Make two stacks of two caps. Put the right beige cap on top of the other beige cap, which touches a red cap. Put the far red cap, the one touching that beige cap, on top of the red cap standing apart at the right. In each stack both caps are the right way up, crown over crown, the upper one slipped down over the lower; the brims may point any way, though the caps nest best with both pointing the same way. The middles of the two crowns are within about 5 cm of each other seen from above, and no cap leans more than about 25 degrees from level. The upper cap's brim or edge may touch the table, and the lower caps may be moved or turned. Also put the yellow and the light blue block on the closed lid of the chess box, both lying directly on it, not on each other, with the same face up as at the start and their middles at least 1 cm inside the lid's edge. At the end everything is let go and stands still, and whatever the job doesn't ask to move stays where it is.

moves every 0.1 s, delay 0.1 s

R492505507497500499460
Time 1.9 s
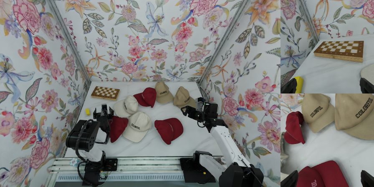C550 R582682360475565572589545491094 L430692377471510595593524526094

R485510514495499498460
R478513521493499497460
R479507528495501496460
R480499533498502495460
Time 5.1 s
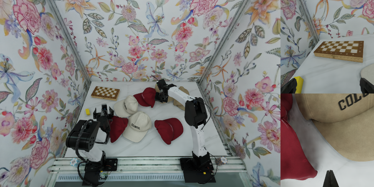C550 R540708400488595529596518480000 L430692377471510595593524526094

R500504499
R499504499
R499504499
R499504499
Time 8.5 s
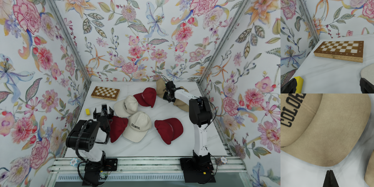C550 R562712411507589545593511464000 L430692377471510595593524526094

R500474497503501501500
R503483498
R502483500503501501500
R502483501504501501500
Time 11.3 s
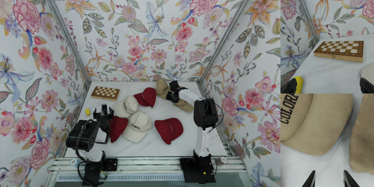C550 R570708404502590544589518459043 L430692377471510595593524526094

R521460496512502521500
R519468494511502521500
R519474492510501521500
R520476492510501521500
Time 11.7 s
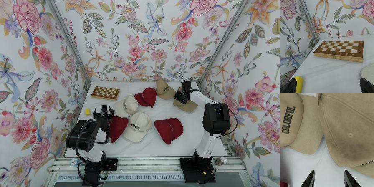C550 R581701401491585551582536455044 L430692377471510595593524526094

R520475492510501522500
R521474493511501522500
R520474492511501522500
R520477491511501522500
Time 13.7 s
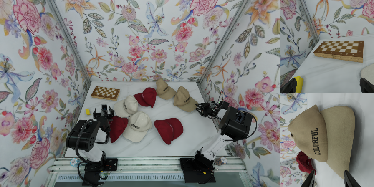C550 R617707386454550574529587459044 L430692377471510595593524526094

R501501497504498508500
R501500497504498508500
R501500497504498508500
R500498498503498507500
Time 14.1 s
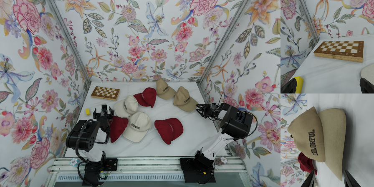C550 R619709385453547575526588460044 L430692377471510595593524526094

R498497498503498506500
R496494499503498505500
R496494499503498504500
R496495499502498504500
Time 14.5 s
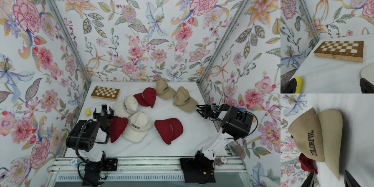C550 R619710385453546575525589461044 L430692377471510595593524526094

R496495499502498504500
R497495499502498504500
R498497499501499503500
hold
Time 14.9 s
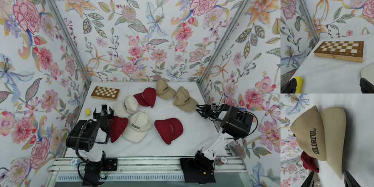C550 R618708385450543575522590463044 L430692377471510595593524526094

hold
hold
hold
hold
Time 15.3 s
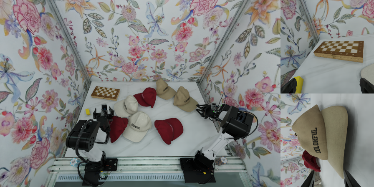C550 R618708385449543575522590463044 L430692377471510595593524526094

R499510505500499500500
R498519510500497500500
R494518516
R491509521502498498500
R488496526504498496500
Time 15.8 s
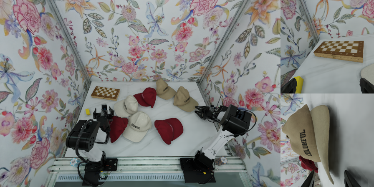C550 R617715386447543573519590461044 L430692377471510595593524526094

R487495527503499496500
R495496521502501496460
R501496515501502496460
R504491509501502496478
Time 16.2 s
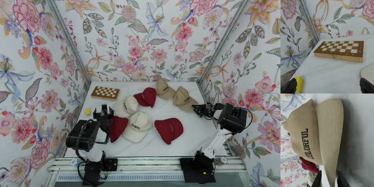C550 R613713391444539573522592467008 L430692377471510595593524526094

R504493504497503497493
R503487500495503498495
R503477499495504498500
R503469498496504498500
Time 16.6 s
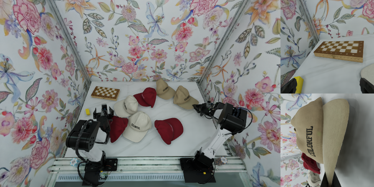C550 R613710392445539573522592467004 L430692377471510595593524526094

R503465497496503498497
R501463500497503498497
R499460503499502497498
R497457505500501497498
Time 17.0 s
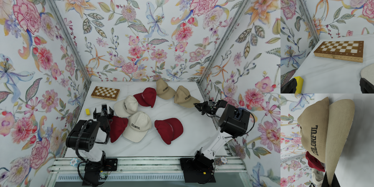C550 R613703391446542573520591463003 L430692377471510595593524526094

R497455507501501496499
R497463507502500496499
R497473506502500496499
R498481504502500497499
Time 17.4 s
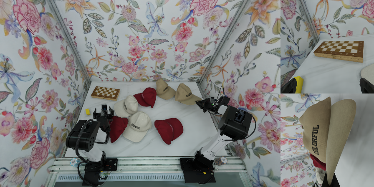C550 R613696391446542573520590462002 L430692377471510595593524526094

R498484504502501497499
R499483505503500496499
R499483505503500496499
R499484505504500496499
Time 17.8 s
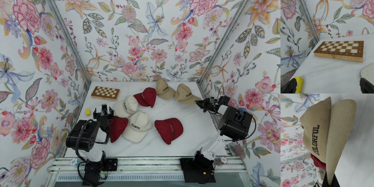C550 R612695391446543572520590461002 L430692377471510595593524526094

R501487504503500496499
R501493502502500498499
R502498502
hold
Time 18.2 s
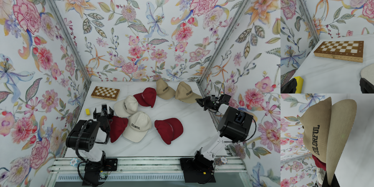C550 R612691393448543574522590463002 L430692377471510595593524526094

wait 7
R491499506500498498499
R481497512501496497499
R473495518502494495499
R470495520502494495499
R473495521501495495499
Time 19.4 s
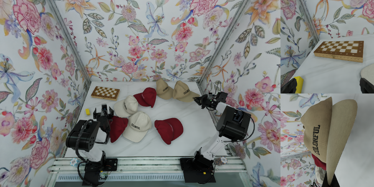C550 R605689397445544571529590467002 L430692377471510595593524526094

R475496522501496495499
R475498522500496496499
R474502521499496496499
R474504520498496496499
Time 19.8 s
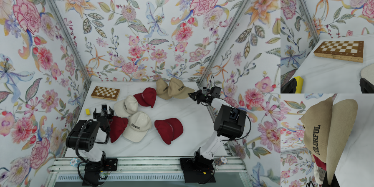C550 R596685404442544569537589474002 L430692377471510595593524526094

R474505520498496496499
R474504520498496496499
R474504520498496496499
R474506520499496495499
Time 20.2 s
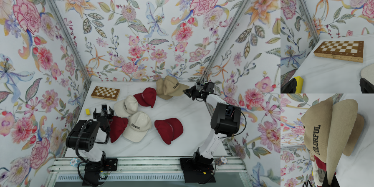C550 R586683410440546565542588477002 L430692377471510595593524526094

R474507520499496495499
R476517519498497496499
R480524518498498497499
R488525512498500498499
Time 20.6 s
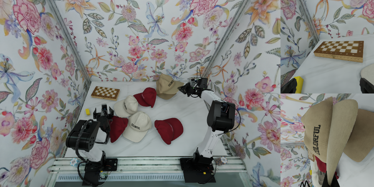C550 R577684416438548562547586480002 L430692377471510595593524526094

R493525510
R496520511
R496519511
R495521509
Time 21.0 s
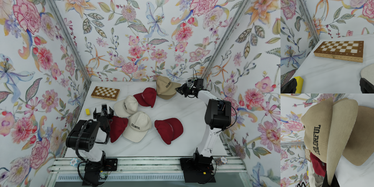C550 R575688418438550561548585480002 L430692377471510595593524526094

R496519507
R497518505
R498519504
R498521504
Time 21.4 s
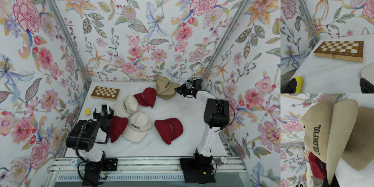C550 R574690420439549562549585481002 L430692377471510595593524526094

R497523503
R497523502497501500499
R497520501497501500499
R498517501
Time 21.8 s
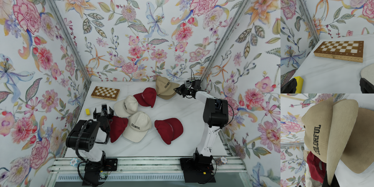C550 R574693420439549562549585480002 L430692377471510595593524526094

R499514501
R499513501
R499513501
R499513501
R499512500
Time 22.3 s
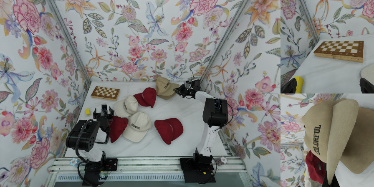C550 R574694420439550561549585480002 L430692377471510595593524526094

R500509500
R501505499
R501503499
R501503499
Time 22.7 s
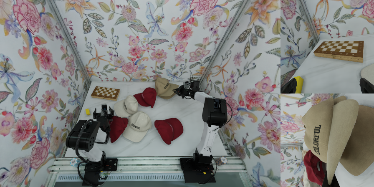C550 R573696421439550561549585480002 L430692377471510595593524526094

R501502499
R501502499
R501502499
R501502499
R501502499
R501502499
R501502499
R501502499
R501502499
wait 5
R500501499499500500529
R500501499499500500529
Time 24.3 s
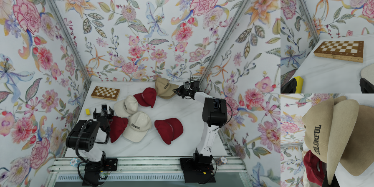C550 R574696421439550562549585479010 L430692377471510595593524526094

R499500499500500501520
R499498500
R499497501
R499494503
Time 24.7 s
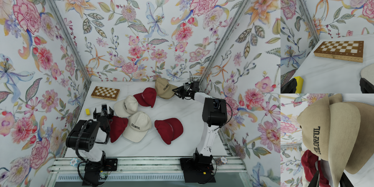C550 R574698420440552561548584476030 L430692377471510595593524526094

R497504504500499497500
R496515504497499494500
R495525504495499492500
R494530504493499490500
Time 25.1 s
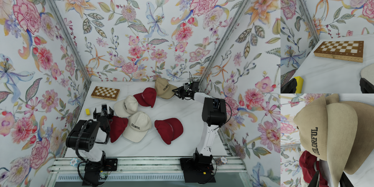C550 R574702420441555559550582474030 L430692377471510595593524526094

R501524496494499491500
R509515490496499492500
R518500484498499494500
R521490478499499496500
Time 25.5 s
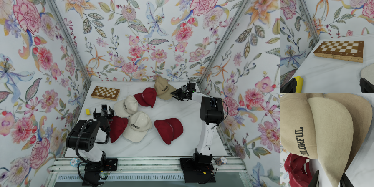C550 R573709418444562555556577469030 L430692377471510595593524526094

R519471474499500496540
R512449473500499496540
R497449471501498495535
R489462467499499495515
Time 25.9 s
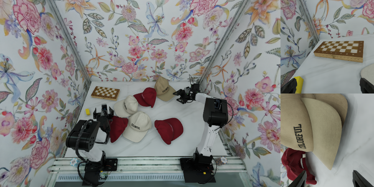C550 R579702411446565554557575467076 L430692377471510595593524526094

R484484461494500495508
R480497460491500495500
R480497461491501495500
R482491463493502494500
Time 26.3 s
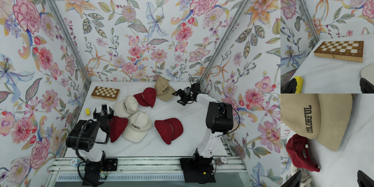C550 R573700400449570549560570462084 L430692377471510595593524526094

R484485465494502494500
R485482466494502494500
R486482465494503495500
R485483463493503495500
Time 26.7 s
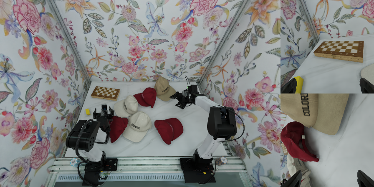C550 R567696391452575546563565459084 L430692377471510595593524526094

R486483462492503495500
R486482464492503495500
R487482463492503495500
R487482461491503495500
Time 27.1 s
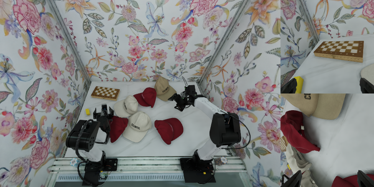C550 R561691382455579542565561455084 L430692377471510595593524526094

R487480458490503494500
R486478456490504494500
R486475456490504494500
R486472458491504494500
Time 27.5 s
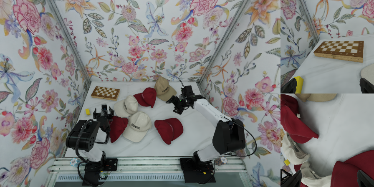C550 R554687371459584534568554450084 L430692377471510595593524526094

R487470459492505493500
R493476468494505494500
R495480468494505495500
R496482469494505495500
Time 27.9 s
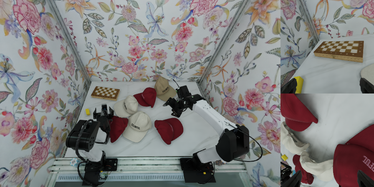C550 R548681361463588529569548445084 L430692377471510595593524526094

R492483465494504494500
R489482463494503494500
R491485462494504494500
R492489462494505494500
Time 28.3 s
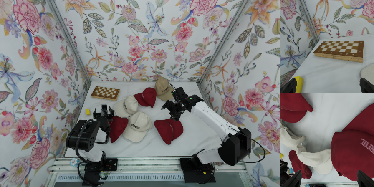C550 R542678352466591523571541442084 L430692377471510595593524526094

R493495463494506494500
R493499464494506494500
R495506467495506494500
R497512467494505493500
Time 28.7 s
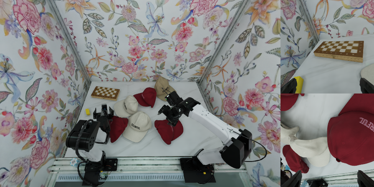C550 R536679342470594518571534439084 L430692377471510595593524526094

R499519469494505493500
R498521472495505494500
R498522474496505495500
R496522477498505496500
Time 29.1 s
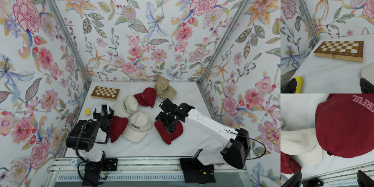C550 R533687332476596510572525436084 L430692377471510595593524526094

R498512487500504497500
R498510489500504497500
R498509491501504497500
R499514488499503496500
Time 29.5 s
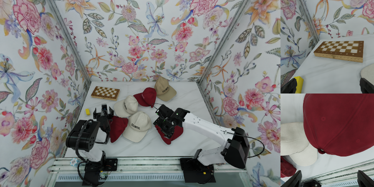C550 R530691328477597509571524434084 L430692377471510595593524526094

R502512490499502496500
R503510493499503496500
R503508493500502497500
R503509492500502496500
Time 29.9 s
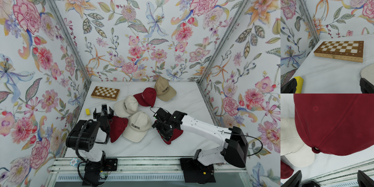C550 R529695325477597508571522433084 L430692377471510595593524526094

R503509492500501496500
R503508494500501496500
R504508494500501496500
R504508494500501496500
